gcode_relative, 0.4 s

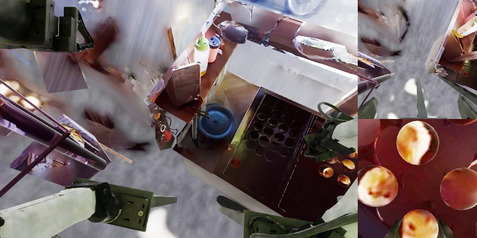R 320 -427 16, 13 -33 -93, -92 -40 2, 41. L 274 273 581, 45 -2 -90, 1 -100 3, 92. Camera 61 4 829, 36 15 -92, 17 -98 -9

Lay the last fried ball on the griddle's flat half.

T1 G91 G1 X9.7 Y-4.5 Z29.6 A-0.6 B-1.6 C0.0 S48.5
T2 G91 G1 X0.0 Y0.0 Z0.0 A0.0 B0.0 C0.0 S91.8
